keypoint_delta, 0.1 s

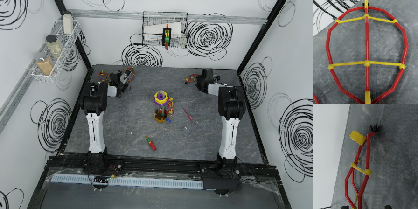R 310 874 784, 1 60 80, 24 78 -58, 36. L -231 895 780, 3 57 82, 81 46 -35, 25. Camera 930, 1 84 55, 100 -1 0

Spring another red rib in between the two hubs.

R496503508505492506506500502 L500504505496498503503501499
